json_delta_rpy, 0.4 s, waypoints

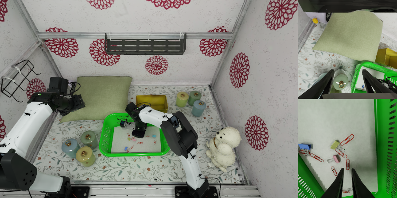R 305 -23 36, 4 11 -99, 97 -24 1, 19. L 362 292 234, 55 -2 -84, 33 -91 24, 70. Camera -143 -77 861, 67 0 -75, 0 -100 1

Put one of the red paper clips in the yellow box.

{"right": {"position": {"x": -4.7, "y": -3.9, "z": -30.4}, "rotation": {"roll": -3.1, "pitch": 3.2, "yaw": -0.1}}, "left": {"position": {"x": -0.2, "y": -0.2, "z": -0.2}, "rotation": {"roll": 0.0, "pitch": 0.1, "yaw": 0.0}}}
